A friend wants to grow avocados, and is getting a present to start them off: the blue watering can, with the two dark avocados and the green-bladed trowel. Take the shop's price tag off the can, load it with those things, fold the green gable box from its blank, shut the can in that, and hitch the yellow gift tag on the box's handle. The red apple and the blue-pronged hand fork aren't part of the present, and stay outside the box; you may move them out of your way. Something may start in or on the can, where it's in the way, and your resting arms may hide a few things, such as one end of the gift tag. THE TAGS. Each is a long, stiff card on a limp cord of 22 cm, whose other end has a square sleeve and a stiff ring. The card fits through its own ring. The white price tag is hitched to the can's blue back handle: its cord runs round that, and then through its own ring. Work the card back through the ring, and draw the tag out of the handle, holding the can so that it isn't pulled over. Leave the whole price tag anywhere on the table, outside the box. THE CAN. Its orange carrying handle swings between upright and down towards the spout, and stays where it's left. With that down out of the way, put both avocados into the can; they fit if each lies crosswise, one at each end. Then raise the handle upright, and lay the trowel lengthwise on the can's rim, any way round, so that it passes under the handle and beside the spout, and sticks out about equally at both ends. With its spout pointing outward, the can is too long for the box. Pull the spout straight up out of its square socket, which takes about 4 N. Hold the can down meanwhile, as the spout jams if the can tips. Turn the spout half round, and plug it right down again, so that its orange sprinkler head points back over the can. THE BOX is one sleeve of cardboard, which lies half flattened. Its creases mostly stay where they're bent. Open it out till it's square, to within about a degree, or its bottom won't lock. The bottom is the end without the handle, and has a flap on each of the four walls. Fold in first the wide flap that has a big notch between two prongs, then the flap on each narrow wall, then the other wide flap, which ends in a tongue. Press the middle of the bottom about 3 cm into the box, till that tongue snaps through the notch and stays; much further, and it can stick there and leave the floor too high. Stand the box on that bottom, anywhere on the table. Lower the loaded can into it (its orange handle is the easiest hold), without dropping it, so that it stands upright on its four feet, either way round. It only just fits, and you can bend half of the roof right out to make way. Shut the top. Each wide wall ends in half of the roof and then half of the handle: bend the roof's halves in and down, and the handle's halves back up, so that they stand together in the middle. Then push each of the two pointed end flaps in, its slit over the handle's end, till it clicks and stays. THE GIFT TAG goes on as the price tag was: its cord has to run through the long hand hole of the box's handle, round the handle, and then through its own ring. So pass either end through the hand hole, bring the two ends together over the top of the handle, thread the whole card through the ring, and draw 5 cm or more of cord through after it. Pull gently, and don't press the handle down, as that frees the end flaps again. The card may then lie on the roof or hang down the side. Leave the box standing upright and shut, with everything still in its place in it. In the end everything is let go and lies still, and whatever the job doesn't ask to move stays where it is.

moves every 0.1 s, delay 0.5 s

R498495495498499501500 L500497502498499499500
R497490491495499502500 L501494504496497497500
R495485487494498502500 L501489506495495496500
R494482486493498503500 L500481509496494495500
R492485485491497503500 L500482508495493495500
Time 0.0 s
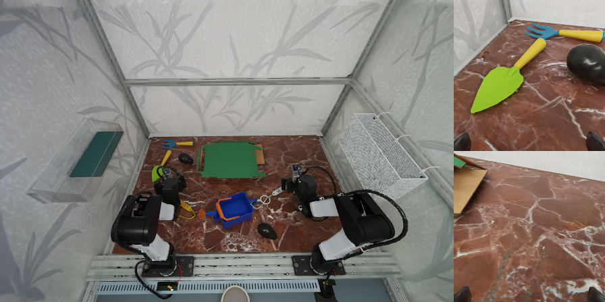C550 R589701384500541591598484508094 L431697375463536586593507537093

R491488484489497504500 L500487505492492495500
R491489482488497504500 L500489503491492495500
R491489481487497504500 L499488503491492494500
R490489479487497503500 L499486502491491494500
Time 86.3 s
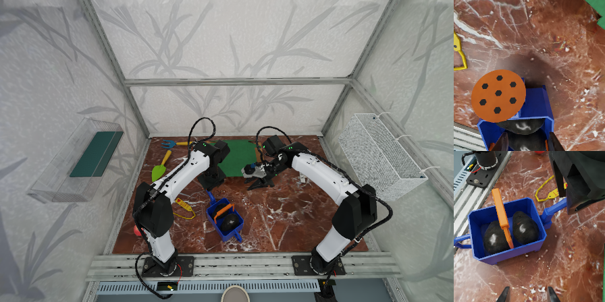C550 R521666343428565476465495594030 L489681351502600499584499555033

R488500477492493502500 L493489498500497502500
R491501482492496502500 L494491498
R494502485492498502500 L495495498
R494503485492499502500 L496497498
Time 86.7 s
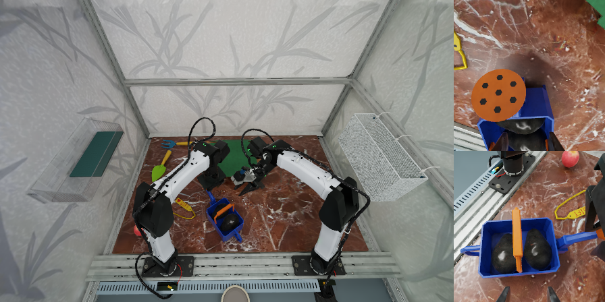C550 R513667337433565463447494585030 L489681351502600499584499555033

R494502484492499501500 L497497500
R494499485493499502500 L497497500
R495498485493499502500 L497497501
R496499485493499501500 L498498501
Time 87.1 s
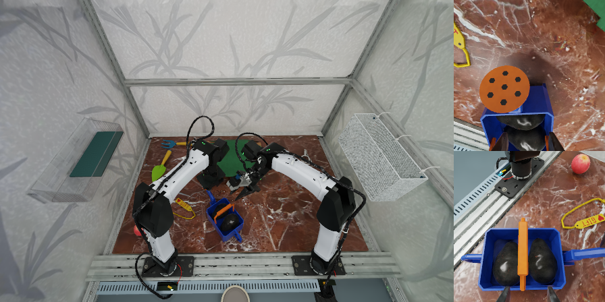C550 R509669333435564459442494581030 L488679350501600498583500556033

R497497486493499501500 L498498501
R499494487493500501500 L498498501
R501494489493500501500 L498498501
R503493489493500501500 L498498501
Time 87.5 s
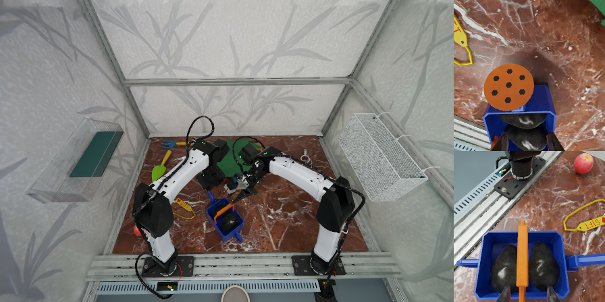C550 R507672331435564458442494581030 L488678350501600497582501557033

R503492488493499501500 L498498501
R503492488493499501500 L498498501
R504492488493499501500 L499498500
R504492488493499501500 L499498500
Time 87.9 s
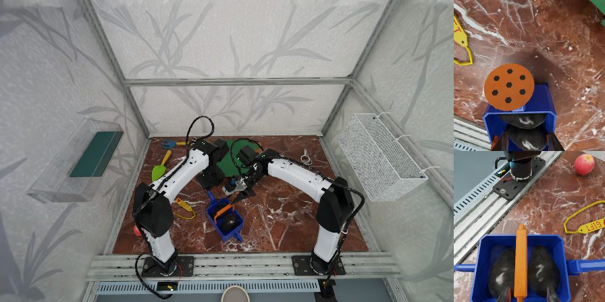C550 R505673330435564458442494581030 L488678350501600498582501557033

R504492488493499501500 L499498500
R504491488493499501500 L500498500
R504491488493499501500 L500498500
R504492489494499501500 L500498500
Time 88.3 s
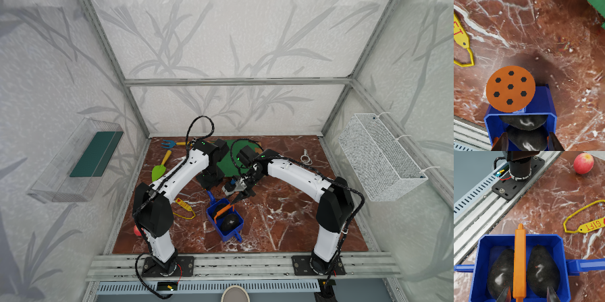C550 R505673330435564459442494582030 L487678350500600498582501557033

R504492489494499500500 L500498500
R504493489494499500500 L500498500
R504493490494499500500 L500498500
R503492490495499501500 L500498500
R503492490495499501500 L500498500
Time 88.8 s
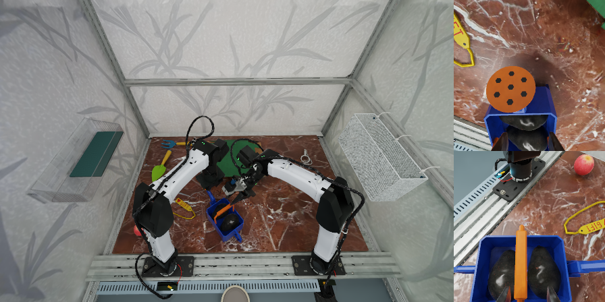C550 R505673330435563458442495582030 L487678350500600498582501557033

R503492490495499501500 L500498500
R503492490495499501500
R503493490495499501500
R503493491496499500500
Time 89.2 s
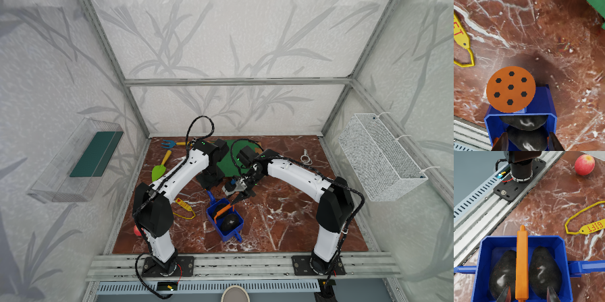C550 R505673330435563458442495582030 L487678350500600498582501557033

R503494493497499500500
R503494495
R502494496
R501494496
R501494497
R501494497
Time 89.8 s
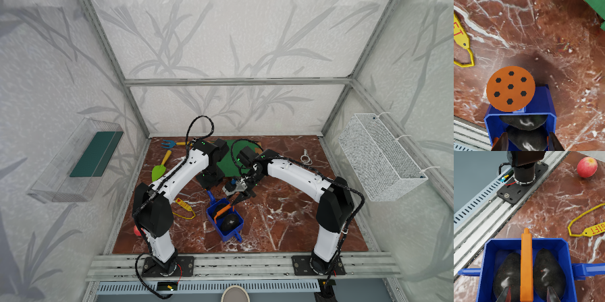C550 R506673329435562456442498581030 L487678350500600499582501557033

R501494497
R501494497
R501494497
R501495498
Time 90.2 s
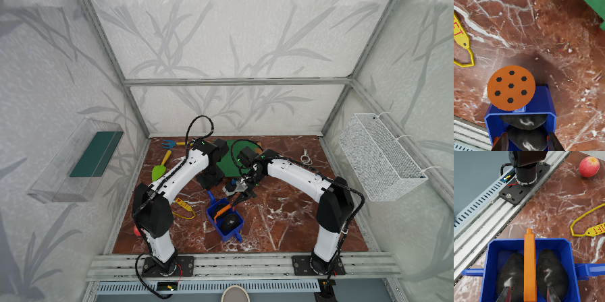C550 R506672328435561455442499581030 L487678350500600499582501557033

R500495499
R500495499
R500495500
R500495500
R499496500
R499496501
R499496501
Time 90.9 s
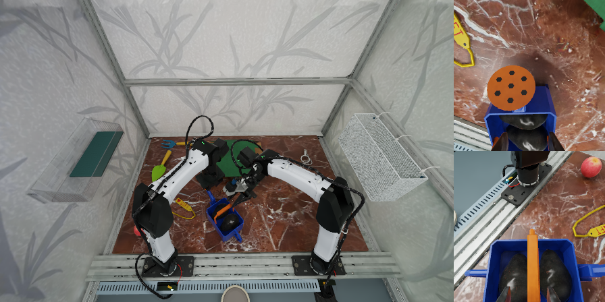C550 R506672327436561454442500581030 L487678350500600499582501557033

R499496500
R499496501
R499496501
R495502499 L495504497500499500500
R491508497501498501500 L490508494
R491513497 L489517494500498500500
R493517498 L492523497
R495516501 L498521501
R496515503 L501521504
R496515503 L501519505
R497515502 L501518504
R497516502 L500517503
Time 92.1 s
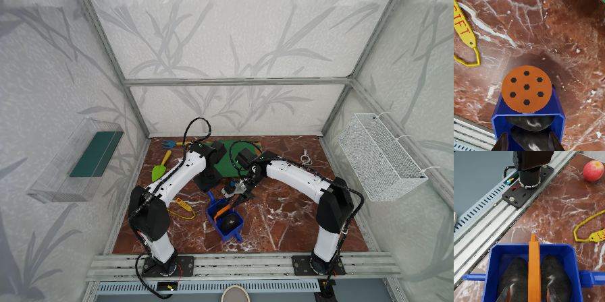C550 R505673326436561453440499580030 L484680348500600498581501558033

R497516502 L500515503
R497517502 L500515502
R497514502 L500514502
R497511502 L500515502
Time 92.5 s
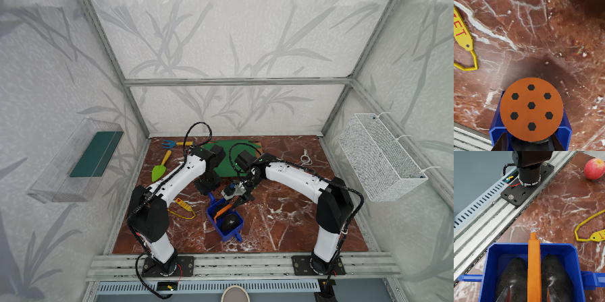C550 R504676326436561453440498580030 L484685348500600498581501558033

R497510502 L499515501
R498510502 L499513501
R498510502 L499510501
R498510502499500499470 L499508501
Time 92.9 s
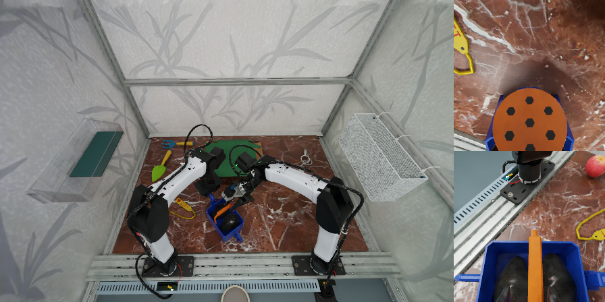C550 R504678326436561453440498580030 L484688348500600499581501558033

R498510502499500499470 L499508500
R499511501499500498488 L499508500
R499510501499500498489 L499507500
R499510501499500499489 L499505500
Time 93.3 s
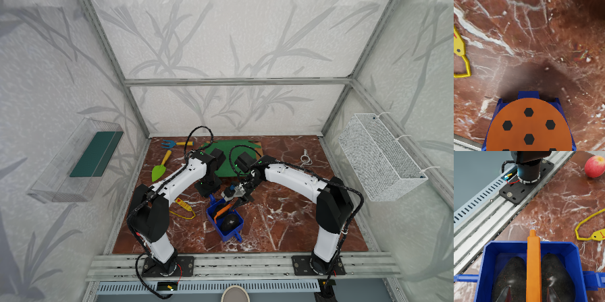C550 R504678326435560454440497580030 L484690348500600499581500558033

R499510501 L499505500
R499510501 L499505500
R499510501 L499505500
R499510501 L499505500
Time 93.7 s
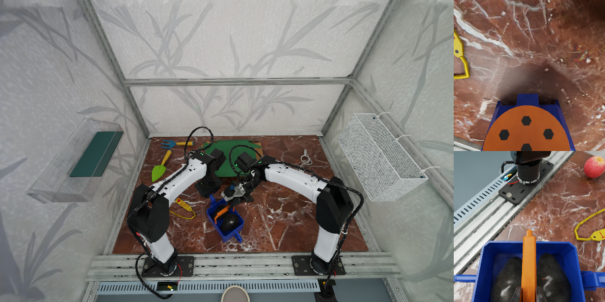C550 R504678326435560454440497580012 L484690348500600499581500558033

R499510501 L499505500
R499510501 L499505499
R499510501 L499505499
R499510501 L500504500
R499510501 L500503500
R499510501 L500502500
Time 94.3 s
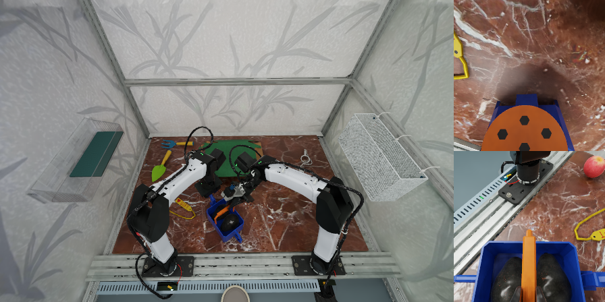C550 R504678326435560454440497580012 L484690348501600500581500558033

R499510501 L500503500
R499510501 L500503500
R499510501 L500503500
R499510501 L500503500
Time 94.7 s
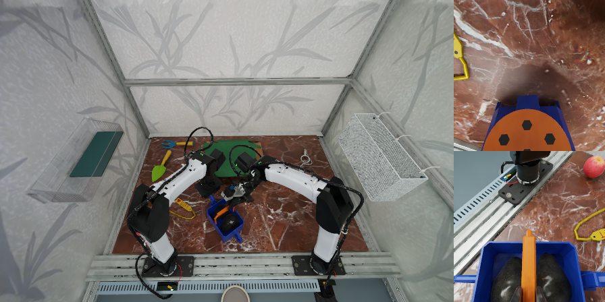C550 R504678326435560454440497580012 L484691348501600500581500558033

R499510501 L499503499
R499510501 L499503499
R499510501 L499502499
R499510501
R501512501500500497490
R503515501500500495490
R505517502500501493490
R507519502501501492490
R507519502501501492490
R507519502501501492490
R507519502501501492490
R507519502501501492490
R507519502501501492490 L500501500500500500467
R507519502501501492490 L500501500500500500467
R508519501501501492490 L499501501500500500484
R508519501501501491490 L499501502501499500486
R508519501501501491490 L499501502501499500486
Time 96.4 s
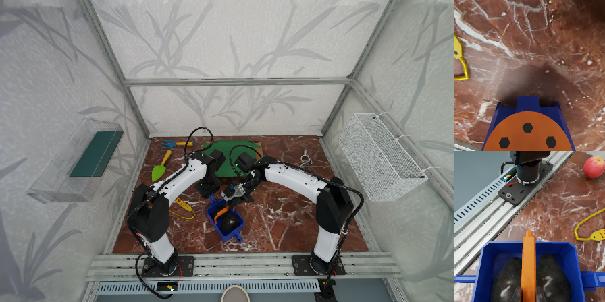C550 R504678326435560454441497580012 L484691348500600499581500559033

R508519501501501491490 L499501502501499500486
R508519501500501491490 L499501502
R508519501501501491490 L499501502
R508518501501501491490 L499501502
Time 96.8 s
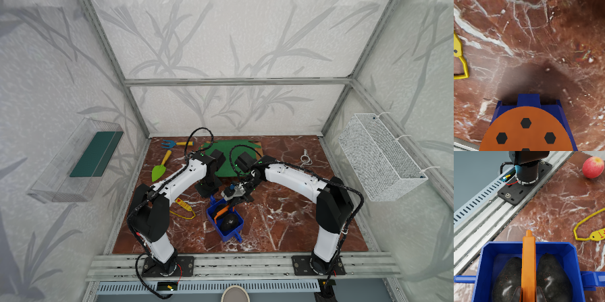C550 R504678326434560454441497581012 L484691348501600499582500558014

R508519501501501491490 L499501502
R508519501501501491490
R508519501500501491490
R508519501500501491490
R508519501501501491490
R508519501501501491490
R508519501501501491490
R508519501501501491490
R508519501501501491490
R508519501501501491490
R508519501501501491490
R508519501501501491490
R508519501501501491490
R508518501501501491490
R508519501501501491490 L500499501500501500490
R508519501501501491490 L501497501501502500490
R508519501501501491490 L502495501499502499490
R508519501501501491490 L502494502497501498490
R508519501501501491490 L503492503497501498490
R508519501501501491490 L504491503498501498490
R508519501501500491490 L504490502500501499490
R508519500501500491490 L504490502502501500490
R508519501501500491490 L505489501504501501490
R508519501501500491490 L505489501506501502490
R508519500501500491490 L504489501506501501490
R508519501501500491490 L503489502506500500490
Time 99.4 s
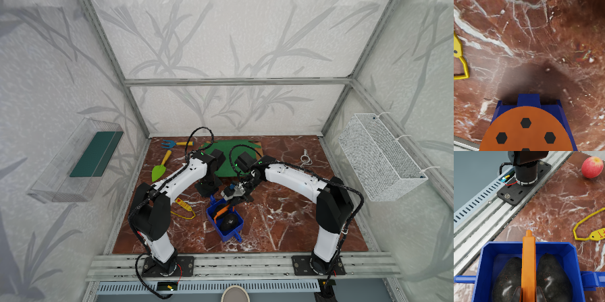C550 R504678326434560454441498581012 L484691348501600497582501557014

R508519501501500491490 L501490502504500498490
R508519501501500491490 L501490502502500496490
R508519501501500491490 L501490502501501495490
R508519501501500491490 L501491502500501493490
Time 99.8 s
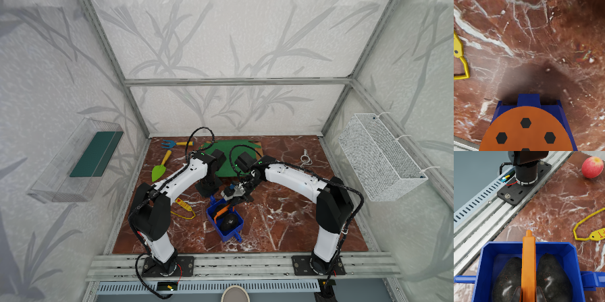C550 R504678326434560454441498581012 L485691348499600498582502557014

R508519501501500491490 L501490502500501493490
R508519501501500491490 L502490502501501494490
R508519501501500491490 L502490501503501495490
R508519501501500491490 L503489500505500497490
